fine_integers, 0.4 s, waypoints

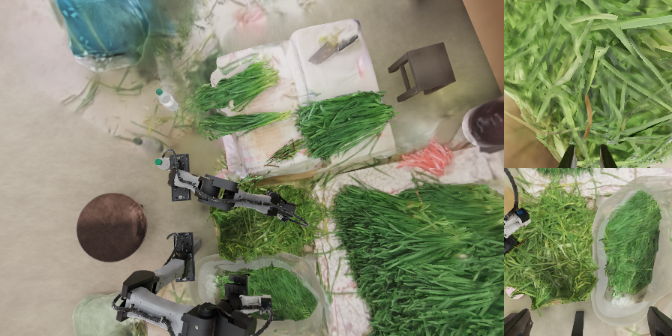R 278 -225 580, 45 -1 -89, -1 -100 0, 93. L 384 36 235, -1 0 -100, -73 -68 1, 21. Camera 305 109 1439, 2 7 -100, 100 -7 1
27822,-22543,57995,30516,-158,7280,9320,38435,3586,23468,28772,-12465,-72,2077

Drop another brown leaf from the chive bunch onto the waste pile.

27821,-22540,57999,30517,-157,7282,9320,39378,8157,32077,29741,-10063,-55,2196
